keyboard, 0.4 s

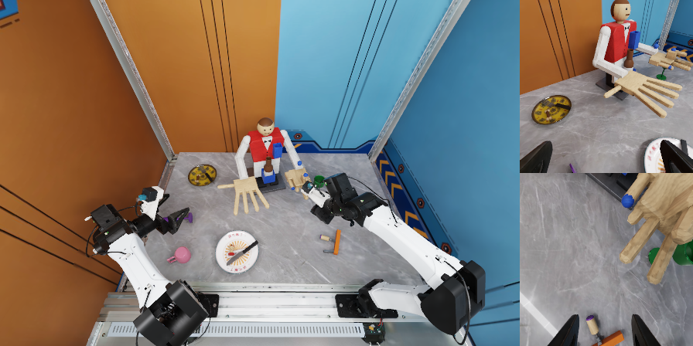R 208 697 416, -26 83 49, 65 -22 72, 45. L -280 599 374, 56 25 79, 82 0 -57, 94. Camera 885, -1 77 64, 100 1 0

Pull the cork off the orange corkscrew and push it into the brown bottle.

R> d26 f45 s15 k9 q8 l7
